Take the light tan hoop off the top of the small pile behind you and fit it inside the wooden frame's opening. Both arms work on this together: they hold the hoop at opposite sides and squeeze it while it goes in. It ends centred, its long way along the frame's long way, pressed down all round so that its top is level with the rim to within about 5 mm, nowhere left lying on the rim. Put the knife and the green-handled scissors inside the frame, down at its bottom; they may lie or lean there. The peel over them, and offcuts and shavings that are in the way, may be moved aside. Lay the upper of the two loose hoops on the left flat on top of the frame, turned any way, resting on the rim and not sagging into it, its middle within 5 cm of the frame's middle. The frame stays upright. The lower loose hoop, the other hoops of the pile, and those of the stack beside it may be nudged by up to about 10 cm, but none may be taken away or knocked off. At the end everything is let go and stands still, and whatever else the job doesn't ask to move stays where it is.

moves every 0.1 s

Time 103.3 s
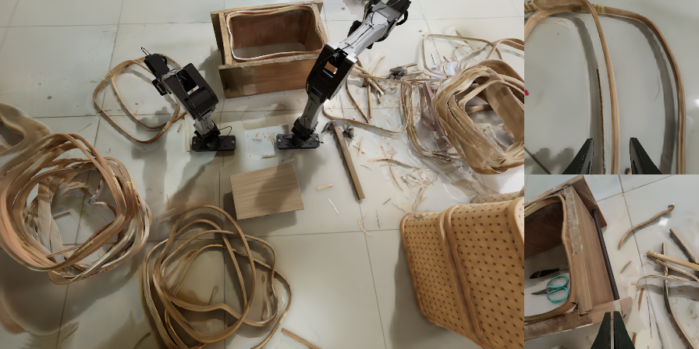C574 R598658438488572569596525490004 L398702418456569557578499562035

L490531515499495499500
L492530511498495499500
L492522510499496499500
L493518509499497500500
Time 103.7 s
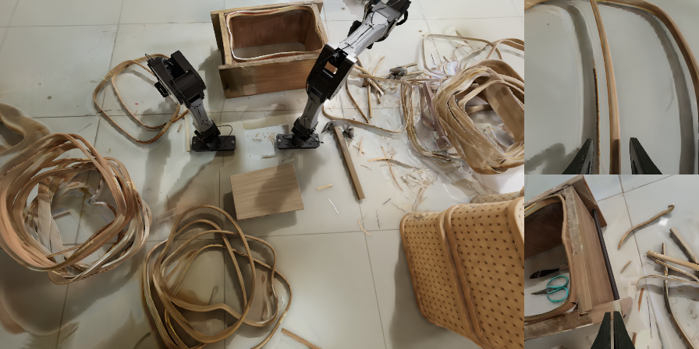C574 R598658438488572569596525490004 L395711422455570555577499564035

L494512508499497500500
L494507508
L493503509
L491500511
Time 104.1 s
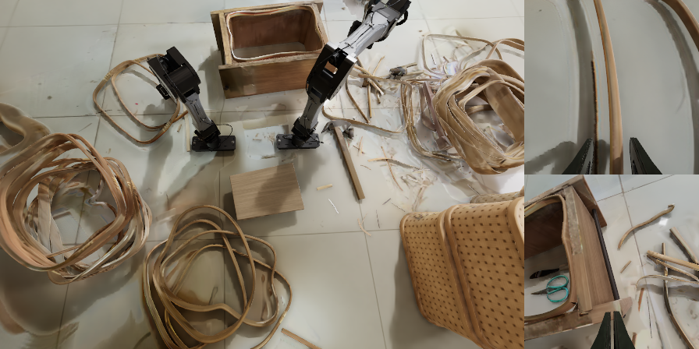C574 R598658438488572569596525490004 L394717423456572553576499565035

L491498512502498502500
L490495513502498502500
L489494514502498503500
L488493515503498503500
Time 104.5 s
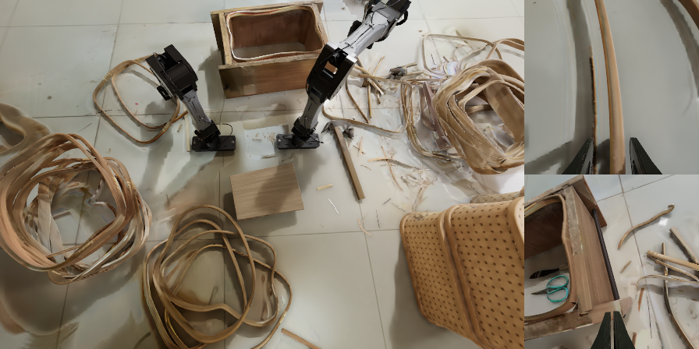C574 R598658438488572569596525490004 L394719423456573552576499565035

L490492513503498503500
L491490512503499503500
L492488511503499503500
L492488511502499503500
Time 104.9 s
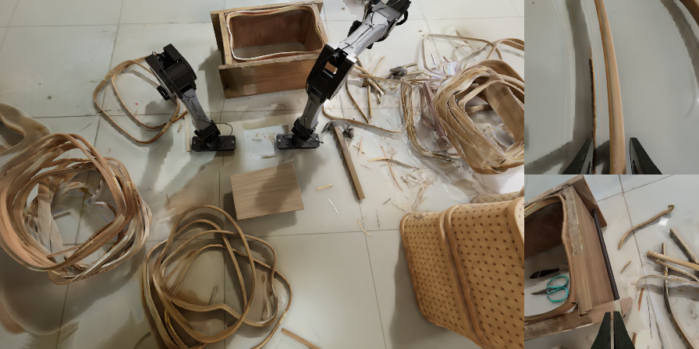C574 R598658438488572569596525490004 L393720424456573552576499565035

L492489511502499503500
L492489511502499503500
L494492507
L497496503
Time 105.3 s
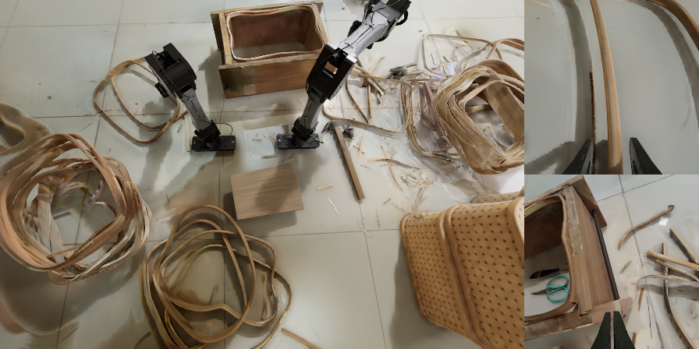C574 R598658438488572569596525490004 L391717426454571554576500565035

L499499501
hold
hold
L500500500500499500466
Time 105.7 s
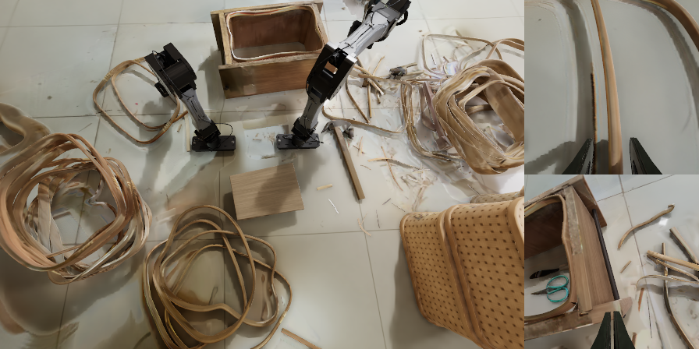C574 R598658438488572569596525490004 L391717427453571553575500566023

L500500500500500500466
L500500500500500500489
L500499500501500500490
L500499500501500500490
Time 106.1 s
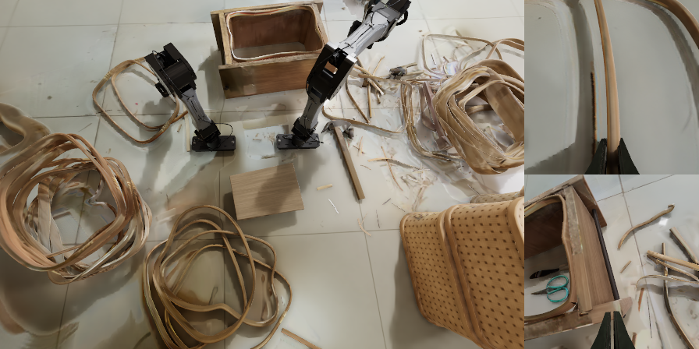C574 R598658438488572569596525490004 L391717427453571553575500566011

L500499500500500500490
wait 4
L500495500
L500490500
L501476501
L502464502501501501490
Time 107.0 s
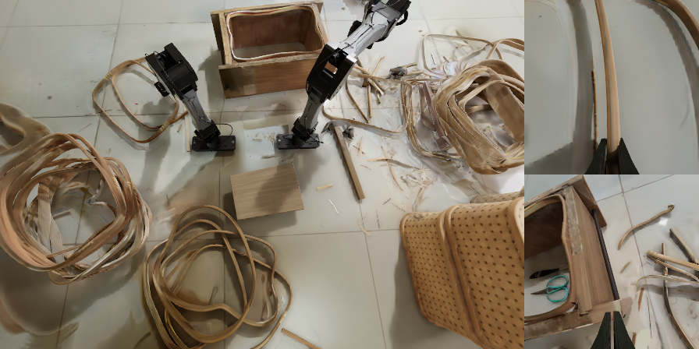C574 R598658438488572569596525490004 L392715426455574551575500566011

L505448508503503502490
L507437514505505504490
L511427519506506505490
L515425520506507504490
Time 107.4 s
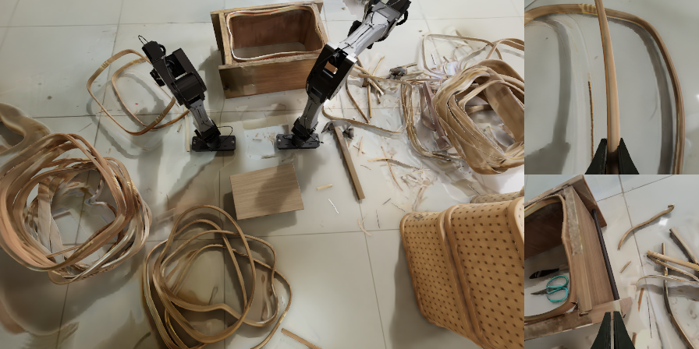C574 R598658438488572569596525490004 L396699428458575552578500563011

L517426521505508504490
L517427520506508504490
L518428519505508503490
L519428518505508503490
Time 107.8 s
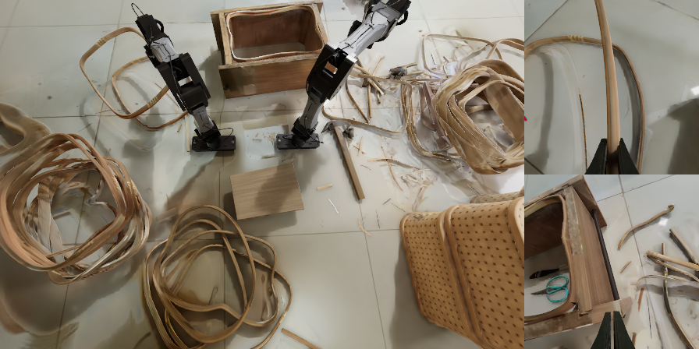C574 R598658438488572569596525490004 L402678434463575555583500556011

L522433522505509503490
L526438524506509503490
L530457526504510502490
L531475528503509501490
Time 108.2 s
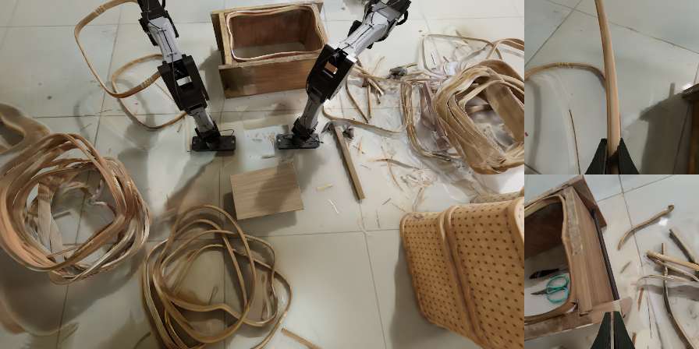C574 R598658438488572569596525490004 L412659442468571563589499546011

L529491526500508500490
L530499524499507500490
L530498523500507501490
L532497523500507502490
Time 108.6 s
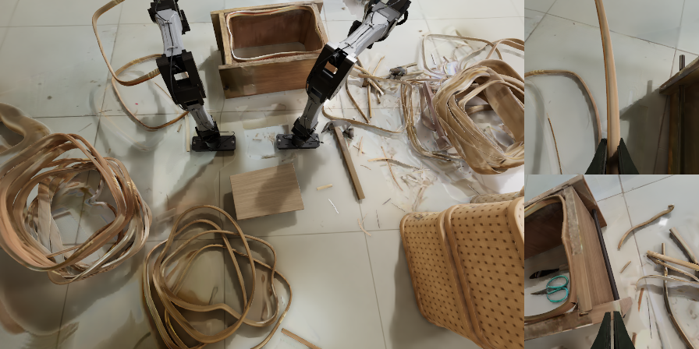C574 R598658438488572569596525490004 L425659450477572565594499535011

L521497517500505502490
L522498516500505501490
L525498516500505501490
L534498520500507501490
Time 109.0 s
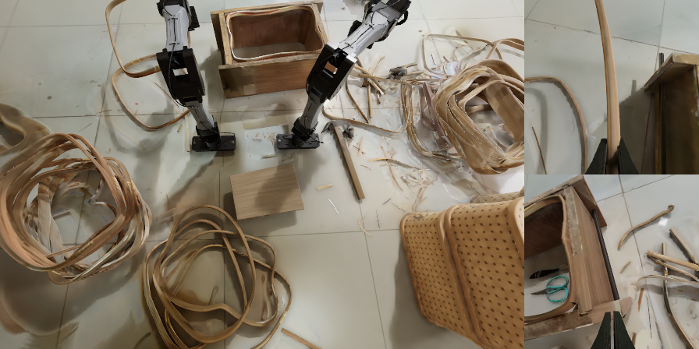C574 R598658438488572569596525490004 L435659455482572567596499527011

L525498515500505502490
L525499513500504502490
L527498513501504502490
L535498515501506501490
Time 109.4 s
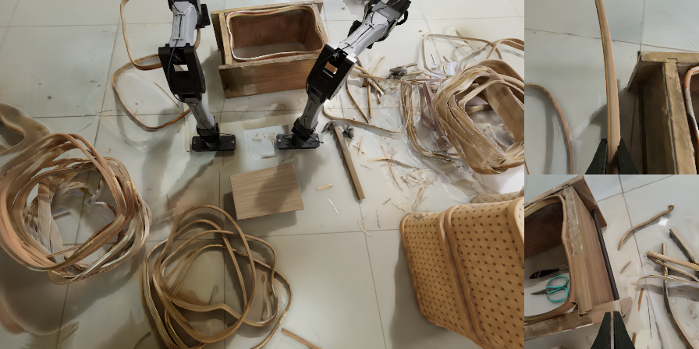C574 R598658438488572569596525490004 L446660460488572568598499519011

L525498512501505501490
L525498511501504501490
L529498511501505501490
L538498512501507501490
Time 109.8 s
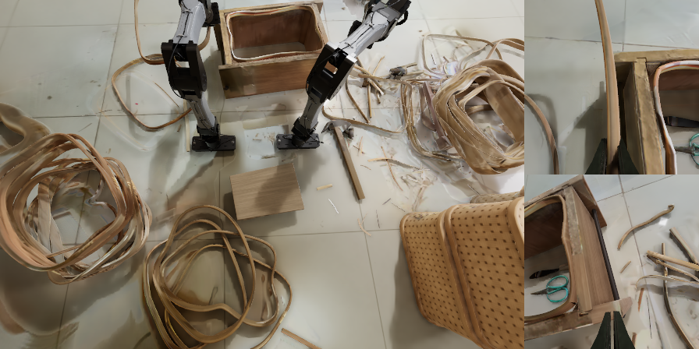C574 R598658438488572569596525490004 L457660463493572569599499511011

L528499510500505502490
L527499508500504502490
L529499507500504502490
L537498508501506501490
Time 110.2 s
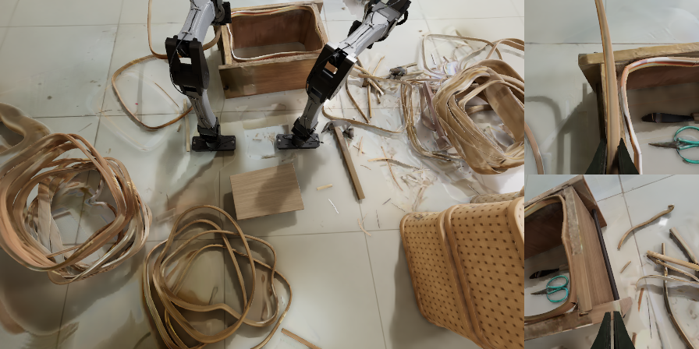C574 R598658438488572569596525490004 L469660465499573568600499503011

L528499506501504501490
L527500505500504501490
L530499504501504502490
L538499504501506502490
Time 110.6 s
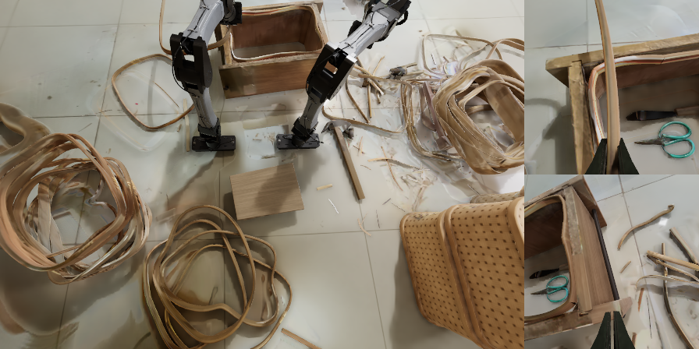C574 R598658438488572569596525490004 L481660466504573568600499495011

L529499503501504502490
L528499502500504501490
L529499501500504501490
L538499500501506501490
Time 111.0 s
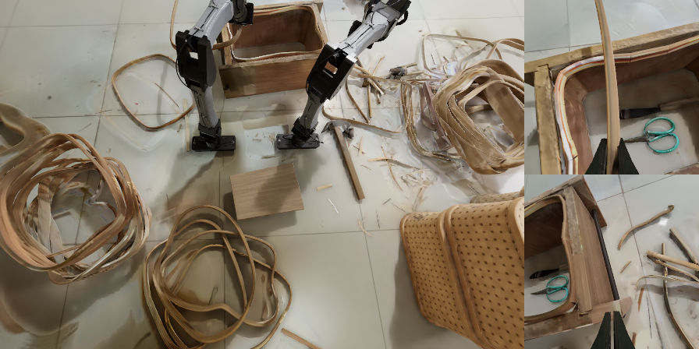C574 R598658438488572569596525490004 L493660465509573567599499487011

L529500500501504502490
L528501499501504502490
L530500498501504502490
L537500496501505502490
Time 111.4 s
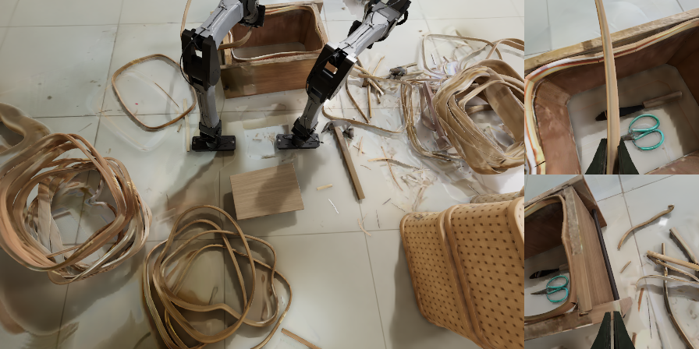C574 R598658438488572569596525490004 L505661463514573566598500480011

L529501497500504501490
L527501496500504501490
L529500495501504501490
L537500493501505501490
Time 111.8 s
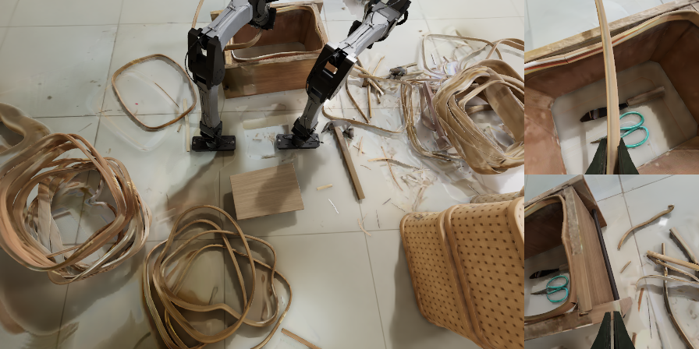C574 R598658438488572569596525490004 L516661461519574565596499473011

L530501494501504502490
L528502493501504502490
L528501492501503502490
L535500489501505502490
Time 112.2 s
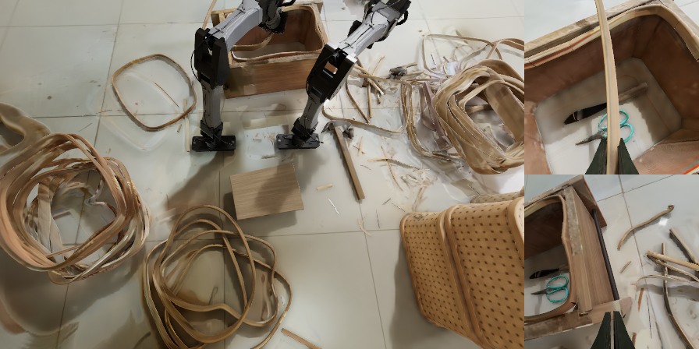C574 R598658438488572569596525490004 L528661457523574563594500465011

L528500492501504501490
L527501491501504501490
L528502489501504501490
L534502486501505502490
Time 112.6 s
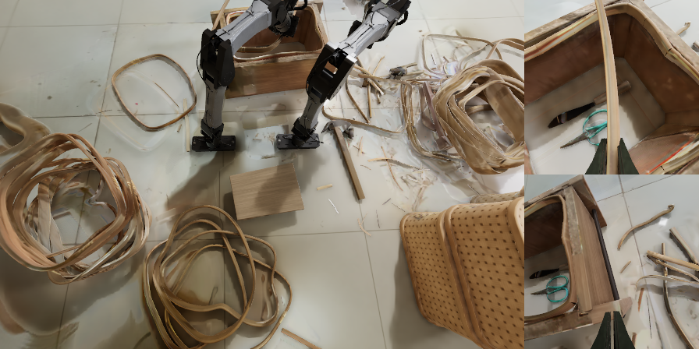C574 R598658438488572569596525490004 L538661452528574561591500459011

L527502489501504502490
L526504489501503502490
L524506490501502501490
L524506489501503501490
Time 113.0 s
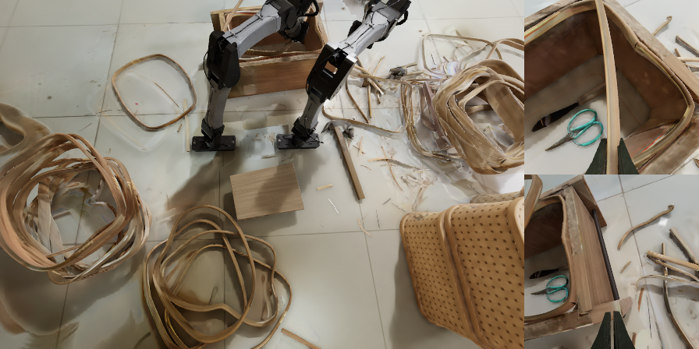C574 R598658438488572569596525490004 L548663446531575559588500453011

L520511491
L513513496
L508514499502500501490
L502519500501499503490
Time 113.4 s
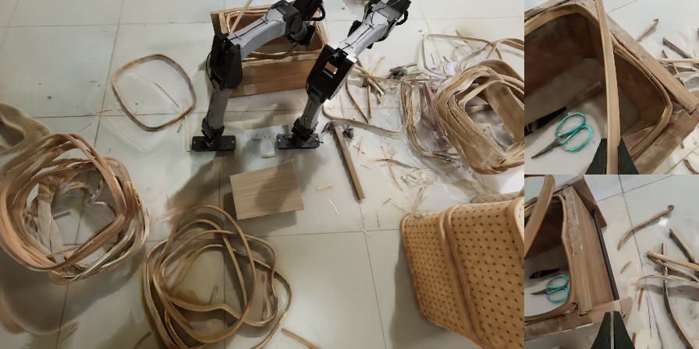C574 R598658438488572569596525490004 L554664444535573559587499450011

L498524499499499504490
L496522500499499504490
L496521500500499504490
L496519500500499503490
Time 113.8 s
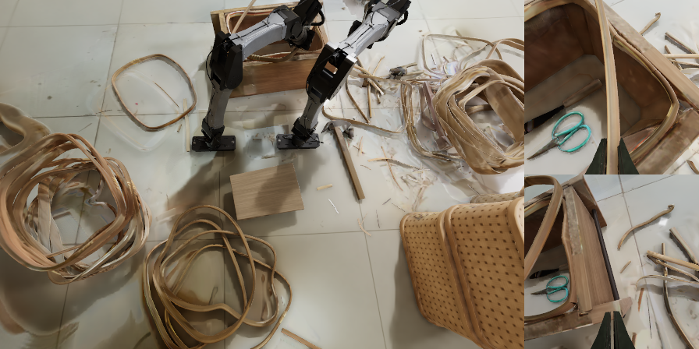C574 R598658438488572569596525490004 L554668444534573559587499450011

L496519500500499503490
L495514500500499503490
L495511499
L495510498
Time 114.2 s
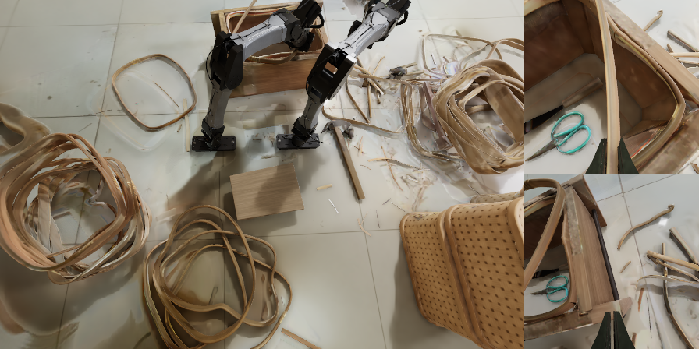C574 R598658438488572569596525490004 L554670444534573559587500451011

L495510498500499502526
L496509498500499502526
L495508498499499502519
L496503498
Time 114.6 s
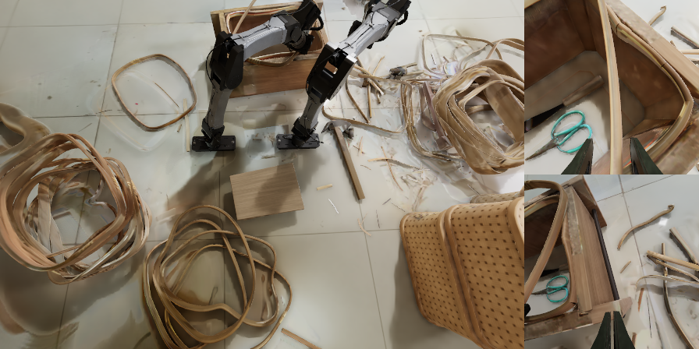C574 R598658438488572569596525490004 L554672444532574559587501451036

L498501498
L498500499
L499498499
L499498499
L499498499
L499498499
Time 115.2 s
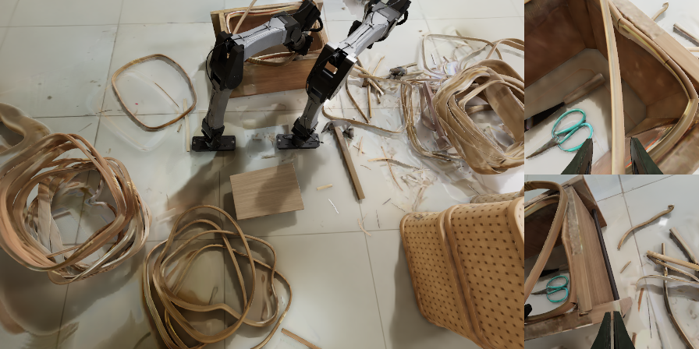C574 R598658438488572569596525490004 L553673444531575559587502451036

L500497499
L500497499
hold
hold
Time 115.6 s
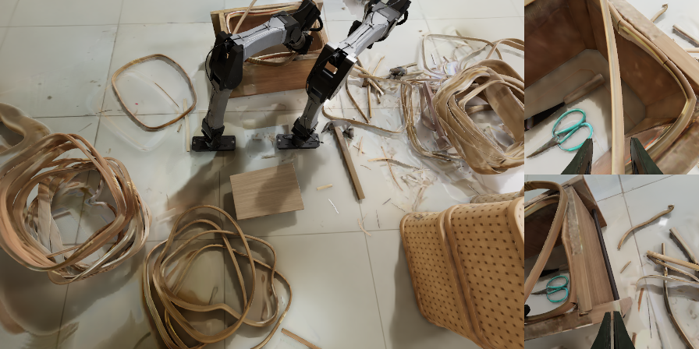C574 R598658438488572569596525490004 L553672444532574559587501451036

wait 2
L500490500
L500481500
L501461500
L502448501503500497500
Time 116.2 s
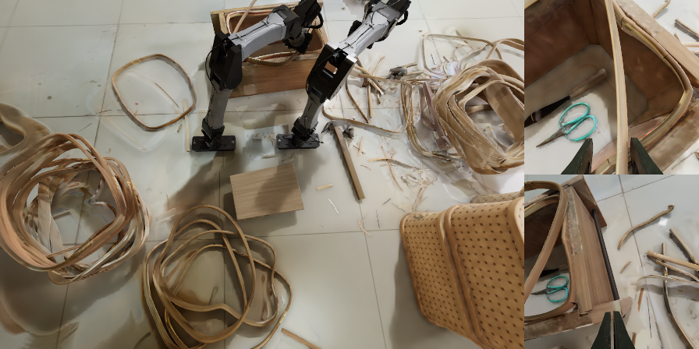C574 R598658438488572569596525490004 L551667441529577557587503451036

L492448491504500496500
L482457481503500497500
L470463470
L464463466
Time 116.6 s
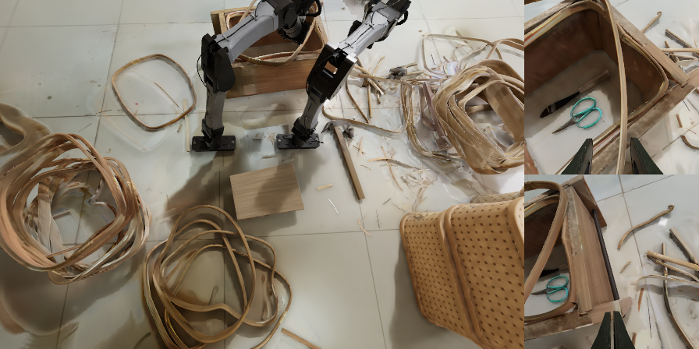C574 R598658438488572569596525490004 L543652434531575558587502451036

L469470471
L476479478
L489495489
L498505498
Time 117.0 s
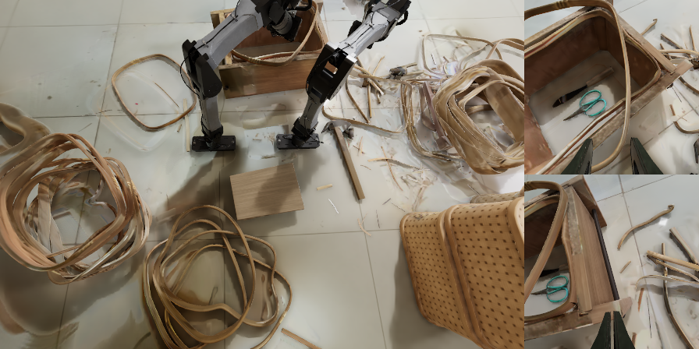C574 R598658438488572569596525490004 L535642426533573560587501451036

L502510502
L502510502
L502510503
L502509503
L502509503
L503508503
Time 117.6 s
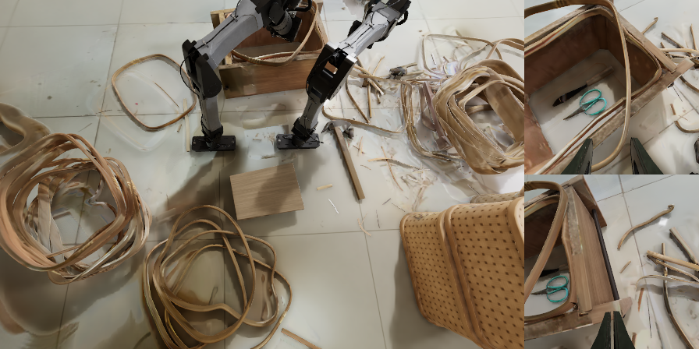C574 R598658438488572569596525490004 L535642426532573560587501451036

L502508503
L502506502
L501503501
hold
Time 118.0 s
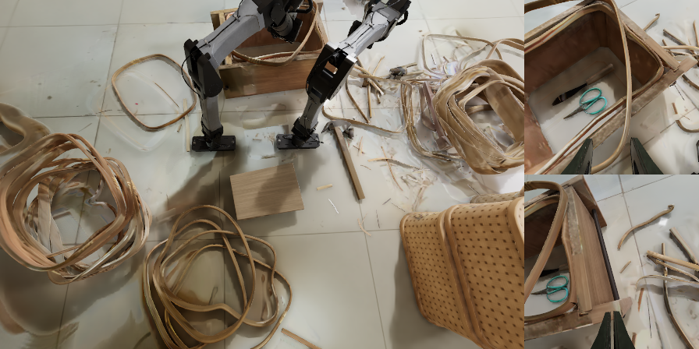C574 R598658438488572569596525490004 L535644426531574559587502451036

hold
hold
R500500500500500500540 L500500501500500500540
R500500500500500500540 L500500501500500500540
R500500500500500500540 L500500500500500500535
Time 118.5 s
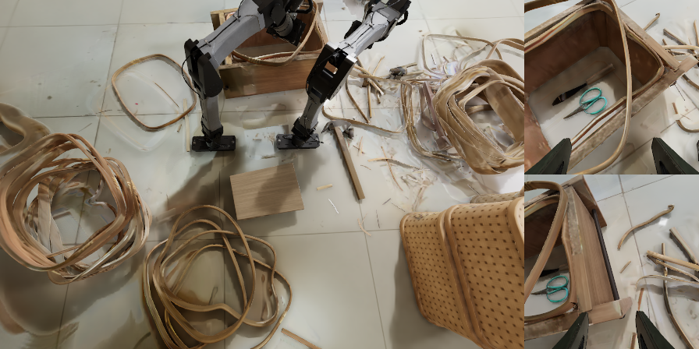C574 R598658438488572569596525490050 L535644426531574559587502451080

R500500500500500500540 L500499500500500499517
R500500500500500500536 L500499500501500499508
R500500500500500500517
L500498500
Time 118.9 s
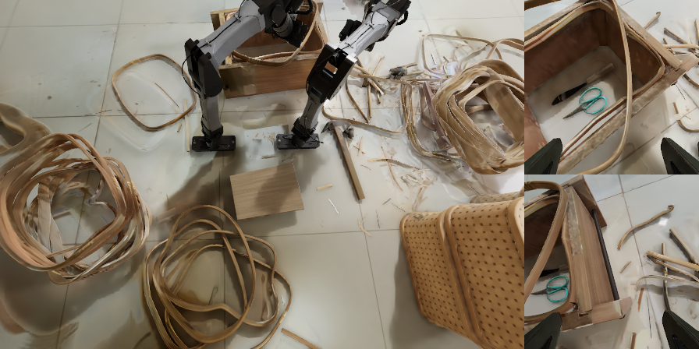C574 R598658438488572569596525490091 L536645427531575559587502451092

L499496500
L499496500
L499496499
L499496499
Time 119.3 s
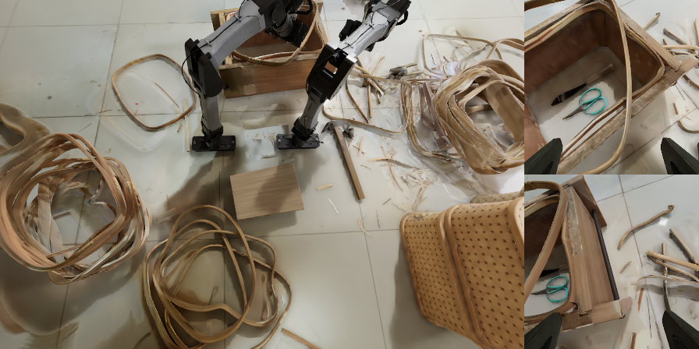C574 R598658438488572569596525490091 L536645427531574559587502451092

L499496499
L499496499
L499496499
L499496499
L499497499
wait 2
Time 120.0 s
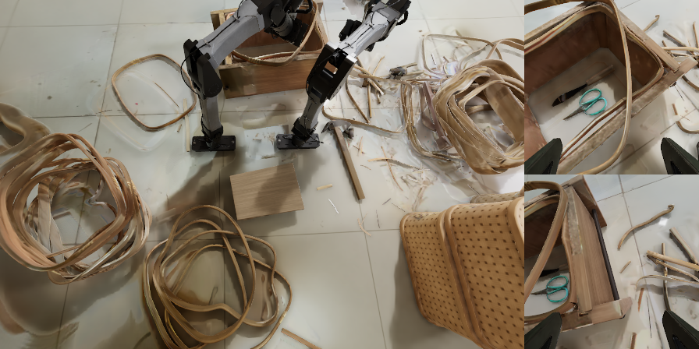C574 R598658438488572569596525490091 L535644426532574560587502451092

hold
hold
hold
hold
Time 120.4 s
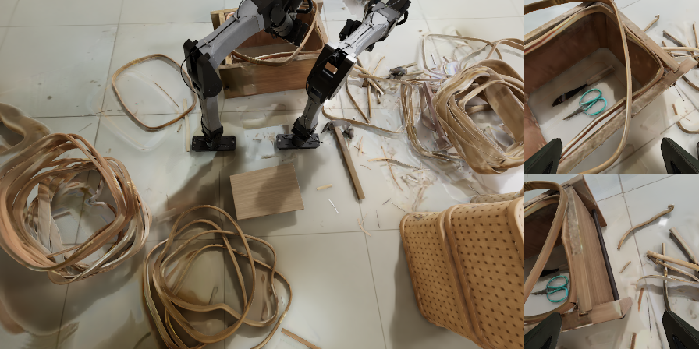C574 R598658438488572569596525490091 L535644427532574560587502451092

hold
hold
hold
hold
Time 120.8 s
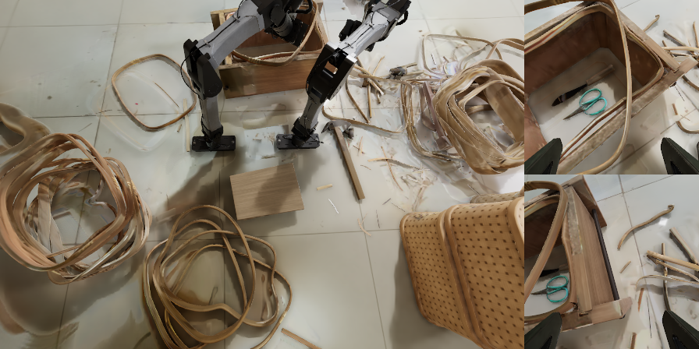C574 R598658438488572569596525490091 L535644426532574560587502451092

hold
hold
hold
hold
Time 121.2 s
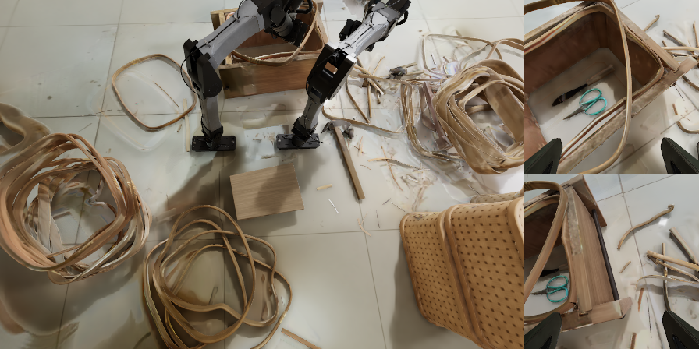C574 R598658438488572569596525490091 L535644426532574560587502451092

done
